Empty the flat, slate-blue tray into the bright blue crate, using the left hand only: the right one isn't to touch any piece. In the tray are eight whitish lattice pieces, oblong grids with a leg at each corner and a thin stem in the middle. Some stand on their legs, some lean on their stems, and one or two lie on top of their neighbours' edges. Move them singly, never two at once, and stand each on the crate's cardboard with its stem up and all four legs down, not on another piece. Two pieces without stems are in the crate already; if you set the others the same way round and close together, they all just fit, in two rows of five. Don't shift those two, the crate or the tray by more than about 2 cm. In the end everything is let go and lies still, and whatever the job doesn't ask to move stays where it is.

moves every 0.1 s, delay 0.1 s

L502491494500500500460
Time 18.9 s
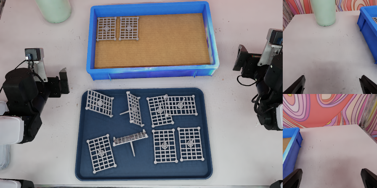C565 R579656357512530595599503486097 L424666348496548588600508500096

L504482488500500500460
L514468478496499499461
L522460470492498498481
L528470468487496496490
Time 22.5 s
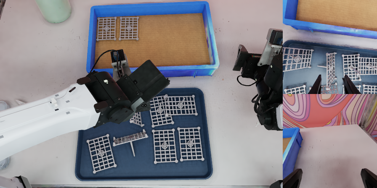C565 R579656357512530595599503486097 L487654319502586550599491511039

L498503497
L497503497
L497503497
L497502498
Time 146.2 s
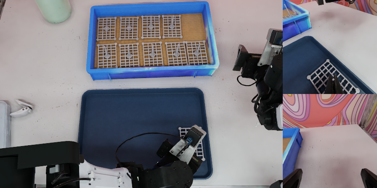C565 R579656357512530594599503486097 L530670293562543566573502431004

hold
L500490501
L500479502
L500459511
L500441520
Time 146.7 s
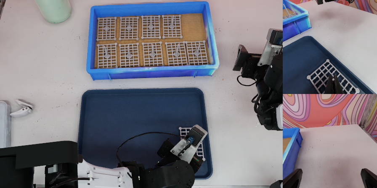C565 R579656357512530594599503486097 L531669293561544566572502431003

L501435536
L500444545
L498467545500502503497
L497484539499504505497
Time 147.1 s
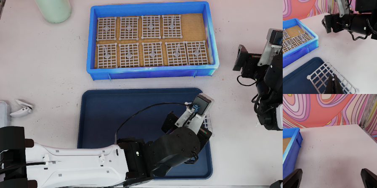C565 R579656357512530594599503486097 L533648307562539568575498434003

L499490533499505505497
L502492521499505504497
L505494524499504502497
L505499528499504503497
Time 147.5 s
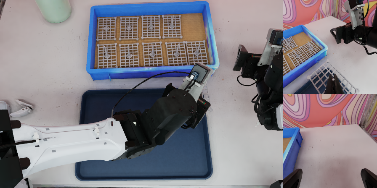C565 R579656357512530594599503486097 L532643320561540568575500433003

L505501535498504503497
L502500528499503502497
L503498527499503501497
L505499528499503501497
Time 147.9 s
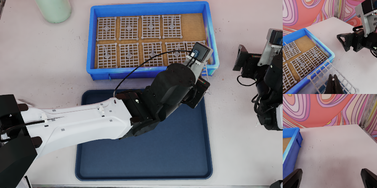C565 R579656357512530594599503486097 L533642332561541568574501433004

L507499535499503501497
L504500528
L502500529
L504500529499503501497
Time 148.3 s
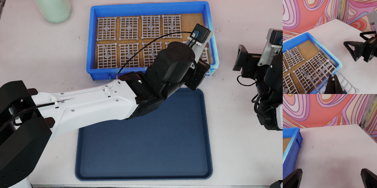C565 R579656357512530594599503486097 L534642343561541568574501433004

L506498536499503501497
L504500527499503501497
L502501528499503502497
L504502529498503502497
